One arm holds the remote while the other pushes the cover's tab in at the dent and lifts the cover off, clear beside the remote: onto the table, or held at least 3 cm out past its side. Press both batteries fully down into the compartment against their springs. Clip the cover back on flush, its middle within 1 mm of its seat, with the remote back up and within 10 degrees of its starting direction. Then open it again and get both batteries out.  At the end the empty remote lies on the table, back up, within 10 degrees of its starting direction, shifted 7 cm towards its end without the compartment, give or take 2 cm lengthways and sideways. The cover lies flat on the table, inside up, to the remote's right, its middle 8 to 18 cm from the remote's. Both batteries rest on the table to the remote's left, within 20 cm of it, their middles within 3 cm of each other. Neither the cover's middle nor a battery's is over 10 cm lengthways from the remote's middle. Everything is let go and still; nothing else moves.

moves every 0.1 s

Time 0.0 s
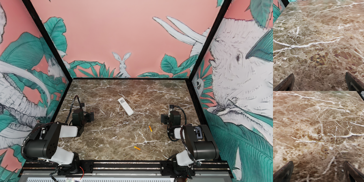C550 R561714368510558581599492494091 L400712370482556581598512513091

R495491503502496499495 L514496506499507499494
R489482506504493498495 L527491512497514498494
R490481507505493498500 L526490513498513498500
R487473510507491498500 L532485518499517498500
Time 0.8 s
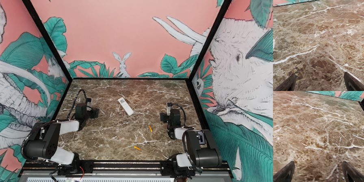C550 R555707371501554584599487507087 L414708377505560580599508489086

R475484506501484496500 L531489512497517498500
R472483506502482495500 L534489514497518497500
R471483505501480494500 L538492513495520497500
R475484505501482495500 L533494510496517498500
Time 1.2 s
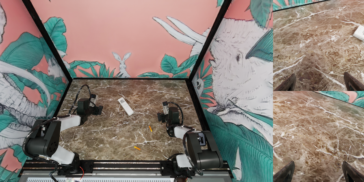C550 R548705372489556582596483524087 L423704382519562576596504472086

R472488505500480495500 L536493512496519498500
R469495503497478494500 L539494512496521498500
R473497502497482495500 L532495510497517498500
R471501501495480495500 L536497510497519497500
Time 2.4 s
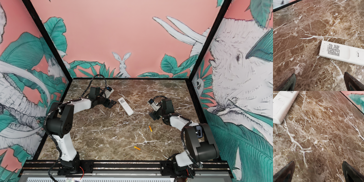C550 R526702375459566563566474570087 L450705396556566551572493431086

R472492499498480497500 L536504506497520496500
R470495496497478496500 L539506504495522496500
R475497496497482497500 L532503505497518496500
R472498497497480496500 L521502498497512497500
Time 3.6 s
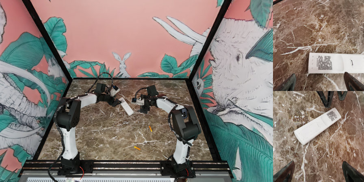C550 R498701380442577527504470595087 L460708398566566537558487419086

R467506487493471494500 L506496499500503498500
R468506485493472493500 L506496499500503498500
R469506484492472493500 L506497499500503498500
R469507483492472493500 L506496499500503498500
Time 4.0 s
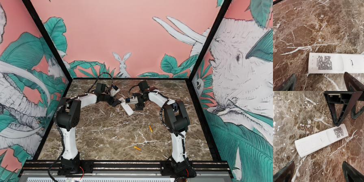C550 R487701381443581511477471593087 L460708398566566537558487419086

R472507482491473493500 L506496499500503498500
R483507480491479494500 L506496499500503498500
R487508478490482494500 L506496499500503498500
R490508478490484495500 L506496499500503498500
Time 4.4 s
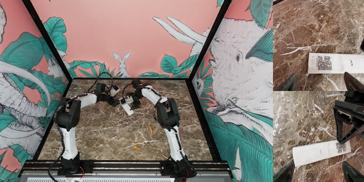C550 R480702381446584499457474587087 L460707399566566536557487419086

R488507482490485495500 L505497499
R492511481490488496500 L504499499
R497512479489491496500 L503501498
R501513479489494497500 L501502499
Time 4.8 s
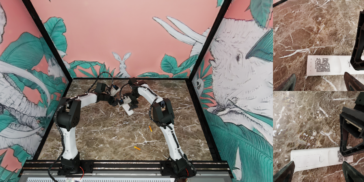C550 R477705381450586491448479583087 L461707398568565535556486418086

R500511483490496497500 L500502499
R500510483491497498500
R501509482491498498500
R501507482492498499500
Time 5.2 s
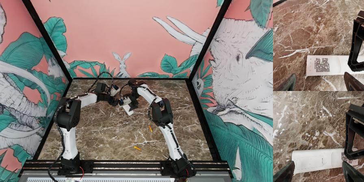C550 R477707380452587488446481582087 L461707398568564535555486418086

R501507483492498499500
R501506483492498499500
R500504485493498499500
R500504485493498499500
R500504485492499499500
R500504485493499499500
R500504485493499499500
R500504485493499499500
R500504485493498499500
R500504485493498499500
R500504485493499499500
R500504486493499499500
R500504486493499499500
R500504486493499499500
R504507487492499499500 L505501503502499500500
R508510487492499499500 L510501506503499500500
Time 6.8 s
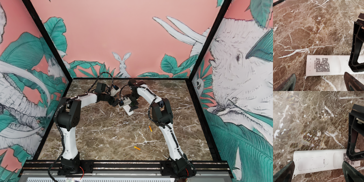C550 R477707379452587487446482582086 L462707398568564535555486418086

R510512488491499498500 L513498509505499499500
R511513488491499498500 L512496511505498499500
R511511489491499498500 L509492514506497499500
R510510489492499499500 L506490516506496499500
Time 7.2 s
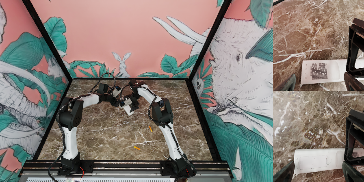C550 R479709379453587486445483582086 L466708398569564535554488417086

R508509488492499499500 L505489515506496499500
R506508487492499499500 L503492511505497499500
R505508486491500499500 L501496508503497500500
R505508486491500499500 L500499505502497500500
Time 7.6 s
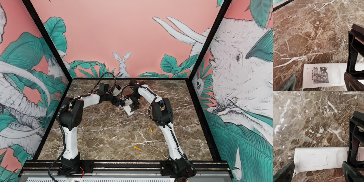C550 R480709380453587486445483581086 L467707400569562537554489417086

R505508486491500499500 L499500505
R505508486491500499500 L500500505
R505508486491500499500 L499500504
R504508486491500499500 L499500504
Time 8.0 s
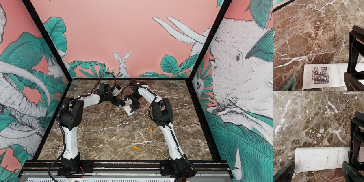C550 R480710379453587485445484582086 L467707400569562537555489417086

R504507488492500499500 L499500504
R503505491494500499500 L499500504
R501502493496500500500 L499500504
R501500494 L499500504
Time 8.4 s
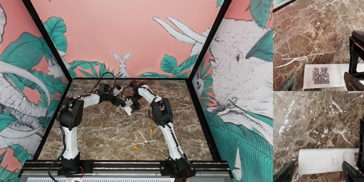C550 R480711378454587482445488582086 L466707400569562538555490417086

R501500495 L500500503
R501500495
R500499496
R500499496 L500502499
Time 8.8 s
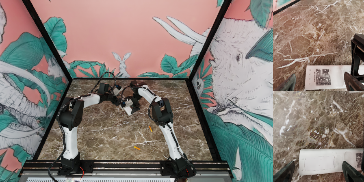C550 R481712377454587481445488582086 L467707401568562539556490418086

R500499496 L499502499
R500499496 L499502499
R500499496
R500499496
R500499496
R500499496
R500499496
R500499496
R500499496
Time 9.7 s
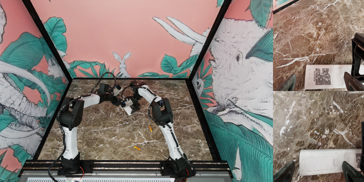C550 R480712377453586481445489582086 L466707401568562539556490418086

R501499497
R501499498
hold
hold
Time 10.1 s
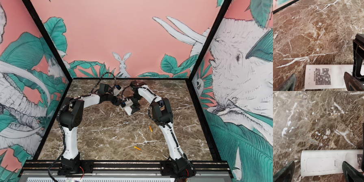C550 R481711376453586480445490583086 L466707401568562539556490418085

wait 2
L500504499499500500500
L499509498498500501500
L499513498497500501500
L499515498496500501500
L499515498496500501500
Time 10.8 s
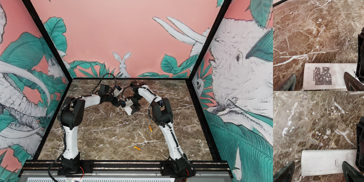C550 R481711376453586479445490583086 L466711400567564538556489418085

L500512498497500501500
L500508498
L499507498498500501500
L499507497497500501500
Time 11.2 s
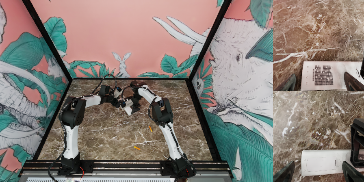C550 R481711376453586479445490583086 L466714400567565536557487419085

L498509496496499502500
L498509495496499502500
L498506496497499501500
L499506496497500501500
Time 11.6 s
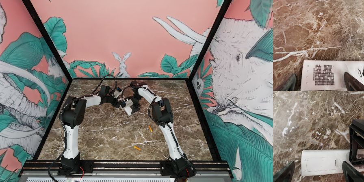C550 R481711376453586479445490583086 L466715400566565536557487419085

L499506495497500501500
L499506495497500501500
L499505495497500501500
L499505496
L499505496
L499506495
L499505495
L499505496
L499506496
L499505496
L499505496
L499505496497500501495
L499505496497500501495
L499505496497500501495
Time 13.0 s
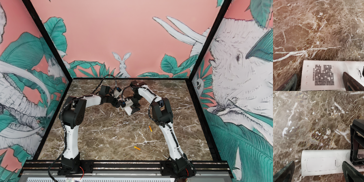C550 R481711376453586479445490583086 L466715400566565536557486419081

L498506496498500501495
L498506496498500502495
L498506496498500502495
L498506496498500502495
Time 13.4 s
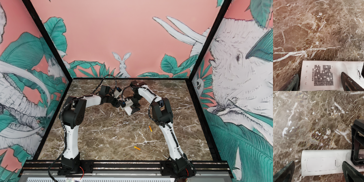C550 R481711376453586479445490583086 L466715400567565536557486419074

L497506497498500502495
L497506497498500502495
L497506497498500502495
L497506497498500502495
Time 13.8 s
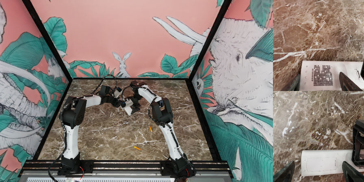C550 R481711376453586479445490583086 L466714400567565536557485419069

L496506497498500503495
L496506497498500503500
L496507497499500503500
L496507497499501503500
L496507497499501503500
L496507497499501503500
L496507497499501503500
L496507497499501503500
L496506497499501503500
L497506497499501503500
L497506497499501503500
L497506497499501503500
L497506497499501503500
L497506497499501503500
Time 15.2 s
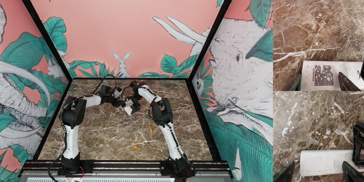C550 R481711376453586479445490583086 L467714400567565536557485419066

L497506497499500503500
L497506497
L497506497
L497506497
R501501501501500499500 L499503498499500501500
R502501502 L500500500500500500500
R502505501
R502508501500500498500
R502510500
R503513500498500497500
R503513499498500497500
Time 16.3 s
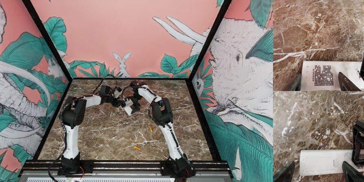C550 R481711377453586480445489583086 L467714400567565535556486419066

R503516499498500497500
R504518497497500497500
R504517497497500497500
R504517498497500497500
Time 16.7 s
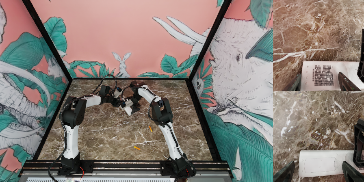C550 R481713377454586479445490583086 L467714400567565535556486419066

R503515498498500497500
R503513498498500497500
R503511498498500497500
R503511498498500497500
R503511498498500497500
R503511498498500497500
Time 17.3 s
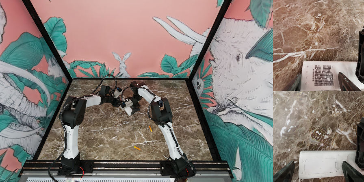C550 R481714377454586478444491583086 L467714400567565535556486419066

R503511498498500497500
R503510498
R503507499
R503506499
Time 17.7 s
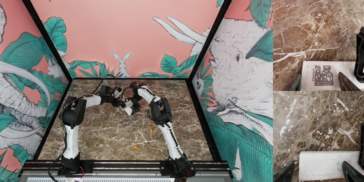C550 R481715376454586477444492583086 L467714400567565535556486419066

R503506499
R503507499
R503507499
R503507499
R503507499
R503507499
R503506499
R502505499
R502505499
R502505499
R502505499
R502505499
R502505499
R502505500
R502505499
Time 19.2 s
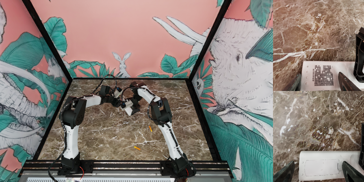C550 R481715376455586477444492583086 L467714400567565535556486419066

R502505499
R502505499
R501503500500500499495
R501502500500500499495
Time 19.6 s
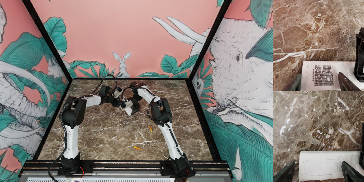C550 R481715376455586477444493582083 L467714400567565535556486419066

R500502500500500500495
R500501499499500500495
R500501499499500500495
R501501498499500499495
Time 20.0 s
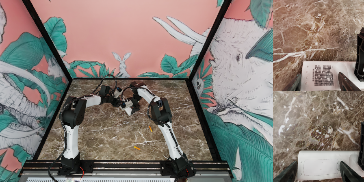C550 R481715377455586478444492582076 L467714400567565535556486419066

R501501498499500499495
R501502497499500499495
R501502498499500500495
R501502499499501500495
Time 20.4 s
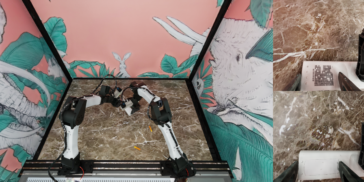C550 R481715377455587477444492582073 L467714400567565535556486419066

R501502499499501500495
R500502498499500500508
R500502498
R500502498
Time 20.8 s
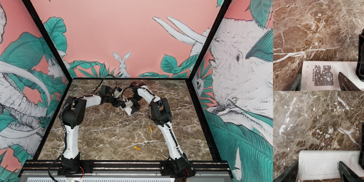C550 R481715377455587477444492582073 L467714400567565535556486419066

R500502498
R500500499502500502500
R500498500506500504500
R500497499508500505500
R500497499509500506500
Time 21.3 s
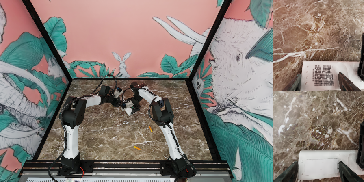C550 R481714377452586482444486582073 L467714400567565535556486419066

R501496499509500506500
R501496499510500506500
R500497499507499504500
R500498499504499502500
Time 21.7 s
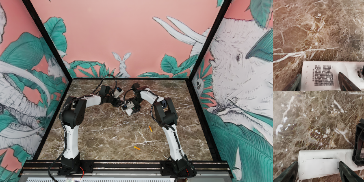C550 R481714376448585489446477581074 L467714400567565535556486419066

hold
R501499498
R501499498
R501499498
R501499498
R501500498
